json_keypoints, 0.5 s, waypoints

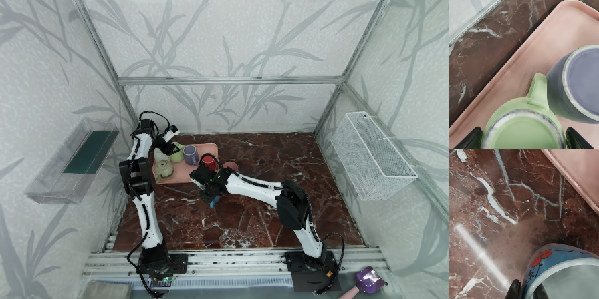R 264 129 94, 24 29 -93, 77 -63 0, 9. L 559 328 100, 43 -49 -76, -75 -66 0, 69. Camera -128 51 889, 64 -1 -77, -2 -100 0
{"right": {"points": [234.8, 94.5, 205.1, 252.2, 138.6, 93.9, 274.9, 120.1, 93.9]}, "left": {"points": [507.7, 386.5, 191.3, 525.8, 298.8, 100.0, 592.2, 357.6, 99.7]}}

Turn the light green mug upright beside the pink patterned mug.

{"right": {"points": [246.1, 62.9, 248.9, 254.8, 123.9, 143.6, 286.5, 94.1, 138.1]}, "left": {"points": [518.4, 387.7, 223.8, 553.8, 313.6, 133.2, 589.4, 345.4, 133.6]}}
